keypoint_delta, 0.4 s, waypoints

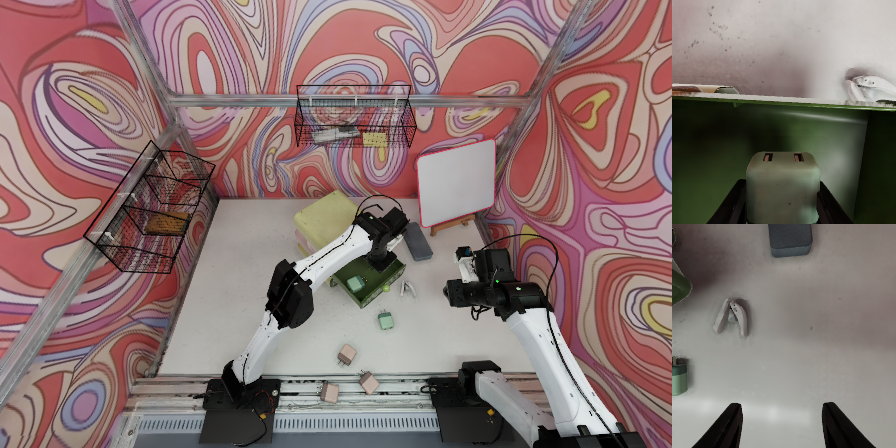R 337 714 353, -7 87 48, 99 1 11, 51. L 132 749 469, 16 96 24, 67 8 -74, 41. Camera 883, 0 77 64, 100 0 0

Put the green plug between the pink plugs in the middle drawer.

R510505501520493520512491505 L505512506505494517523497499
